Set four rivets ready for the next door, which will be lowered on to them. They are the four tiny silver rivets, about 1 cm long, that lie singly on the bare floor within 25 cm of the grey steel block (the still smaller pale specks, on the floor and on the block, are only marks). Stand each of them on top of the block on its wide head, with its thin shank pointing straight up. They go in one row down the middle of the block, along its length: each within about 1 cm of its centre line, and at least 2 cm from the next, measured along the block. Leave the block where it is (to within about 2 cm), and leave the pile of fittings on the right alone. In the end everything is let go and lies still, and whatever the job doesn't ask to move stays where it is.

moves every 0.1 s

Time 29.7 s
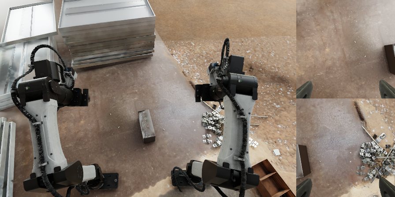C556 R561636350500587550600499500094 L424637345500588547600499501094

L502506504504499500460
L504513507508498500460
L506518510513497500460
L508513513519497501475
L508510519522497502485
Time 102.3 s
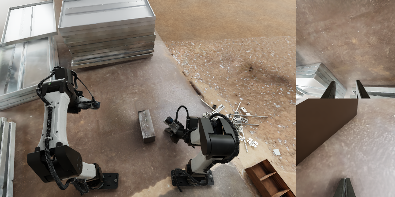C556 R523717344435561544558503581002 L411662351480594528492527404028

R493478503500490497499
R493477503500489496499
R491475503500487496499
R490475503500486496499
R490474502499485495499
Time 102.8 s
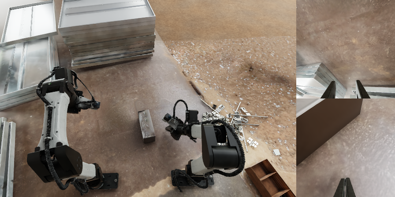C556 R524713344438571534551504586002 L411662351480594528492527404028

R490473501499485494499
R489470501499484492499
R489469500499484492499
R489468499498483490499
R490468498498483489499
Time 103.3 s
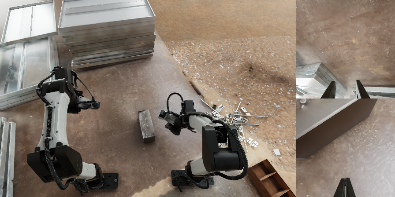C556 R523706344447582520537502593002 L411662351480594528492527404028

R489466497498481488499
R489466496497481487499
R488468494497481486499
R487471493496482485499
R487475491495482484499
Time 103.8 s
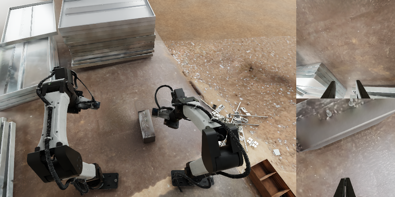C556 R520695344464593507516499599002 L411662351480594528492527404028

R486476491496483484499
R485477491497483484499
R484478491498484484499
R482481491499484483499
R481483491500484483499
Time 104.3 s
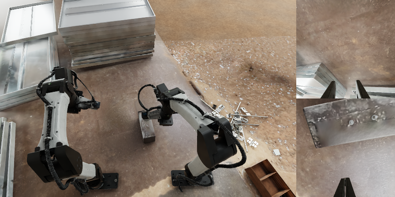C556 R515689341489599500493499600002 L411662351480594528492527404028

R479487491500485483499
R479490491501486483499
R478494492502487483499
R479497492504488484499
R479500493505489484499
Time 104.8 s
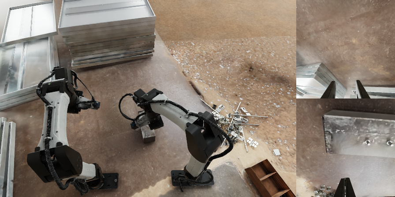C556 R507688337515599504470501595002 L411662351480594528492527404028

R479503493506489484499
R480505495507489485499
R481506496507490487499
R486503499506493491499
R487502500505495494499
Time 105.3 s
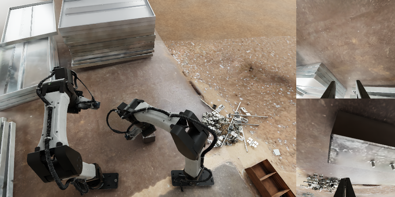C556 R502692334534593516454502589002 L411662351480594528492527404028

R488502500504497496499
R488503499503497497499
R487505498503497497499
R487504499502498498499
R488505498502499500499
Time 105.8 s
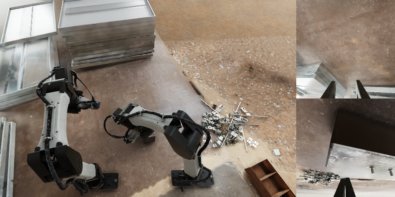C556 R501694334540589522449502586002 L411662351480594528492527404028

R488506499502499501499
R489504499
R489504499
R490504499500501503499
R490505498499501503499
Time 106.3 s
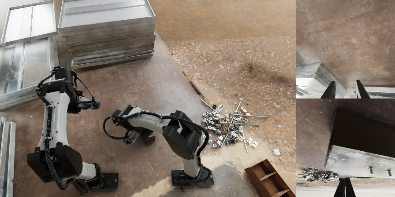C556 R501694334542588524447501585002 L411662351480594528492527404028

R490505498499501504499
R490504498499501504499
R490503498500501504499
R491502498499501504499
R492502499499501503499
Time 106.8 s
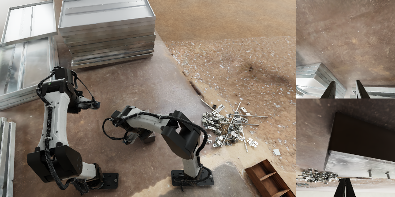C556 R500695334541588525447501585002 L411662351480594528492527404028

R494501499499501503499
R495500499
R497499499
R498498500
hold
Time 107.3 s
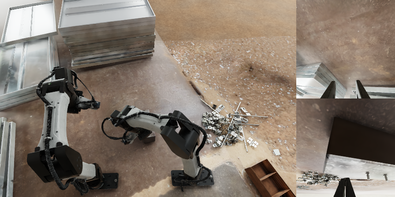C556 R499695334539589524448500585002 L411662351480594528492527404028

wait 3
R500502499
R499504499
R499507499
R499509499
R501510499
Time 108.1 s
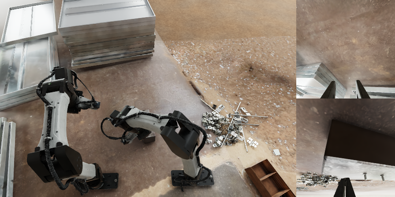C556 R497695334538589525448499585002 L411662351480594528492527404028

R502512498
R504511498
R505511497499501497499
R506510496498501497499
R506509496498501497499
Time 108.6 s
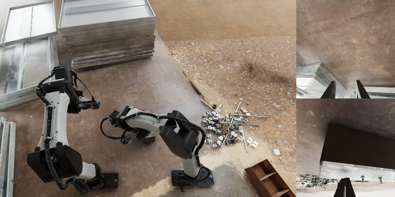C556 R496696335537589525448498585002 L411662351480594528492527404028

R506508496498500497499
R506507496498500497499
R506507497
R504505498
R503503499
